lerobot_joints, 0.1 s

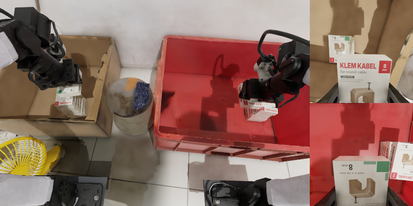R joints -14 98 58 -36 -2 -9, 332 -332 199, 25 -1 -97, -8 -100 -1, 65. L joints 5 92 68 -53 0 -6, 329 292 269, 23 3 -97, 19 -98 1, 65. Camera 46 6 730, 43 1 -90, 3 -100 0
{"right_j1.pos": -13.6, "right_j2.pos": 98.1, "right_j3.pos": 57.6, "right_j4.pos": -36.1, "right_j5.pos": -2.5, "right_j6.pos": -8.6, "right_grip.pos": 71, "left_j1.pos": 5.0, "left_j2.pos": 92.0, "left_j3.pos": 68.0, "left_j4.pos": -53.5, "left_j5.pos": -0.5, "left_j6.pos": -6.1, "left_grip.pos": 71}

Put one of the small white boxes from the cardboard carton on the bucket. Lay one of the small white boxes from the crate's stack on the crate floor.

{"right_j1.pos": -7.6, "right_j2.pos": 96.7, "right_j3.pos": 53.6, "right_j4.pos": -32.1, "right_j5.pos": -0.3, "right_j6.pos": -1.4, "right_grip.pos": 59, "left_j1.pos": -0.6, "left_j2.pos": 89.8, "left_j3.pos": 71.4, "left_j4.pos": -56.3, "left_j5.pos": -2.9, "left_j6.pos": -13.5, "left_grip.pos": 59}
